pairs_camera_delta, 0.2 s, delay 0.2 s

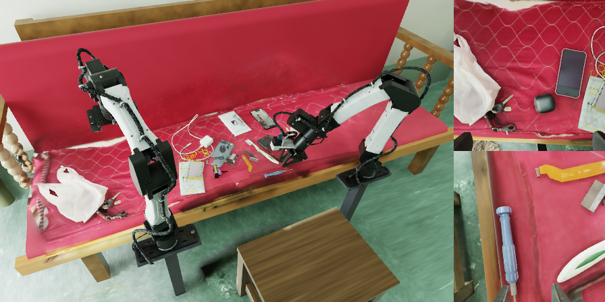R 225 41 1223, -55 67 50, -20 -69 70, 33. L -345 -84 960, -21 32 93, 92 -26 30, 94. Camera 925, 0 -72 -69

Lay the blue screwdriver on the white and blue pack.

R: position x=-1 y=+10 z=-16 rotation rx=-1.5 ry=-7.0 rz=-3.0 grip=+1 | L: position x=+0 y=+0 z=+0
